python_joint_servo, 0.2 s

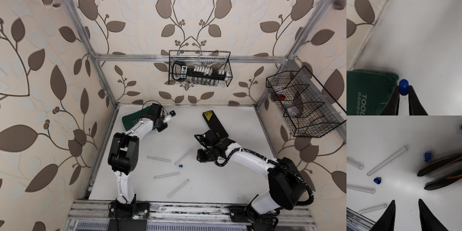R joints 38 93 60 -39 -7 28, 260 -71 85, 17 30 -94, 22 -94 -26, 35. L joints -15 115 85 -27 8 43, 484 156 106, 51 -26 -82, -79 -53 -32, 14. Camera -98 69 918, 63 3 -78, 2 -100 -1
right.servo_j([0.660, 1.629, 1.054, -0.677, -0.128, 0.484])
right.gripper.move(0.035)
left.servo_j([-0.262, 2.001, 1.482, -0.472, 0.134, 0.757])
left.gripper.move(0.014)

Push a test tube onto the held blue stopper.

right.servo_j([0.693, 1.689, 1.157, -0.741, -0.085, 0.247])
right.gripper.move(0.036)
left.servo_j([-0.236, 1.975, 1.480, -0.468, 0.133, 0.750])
left.gripper.move(0.000)
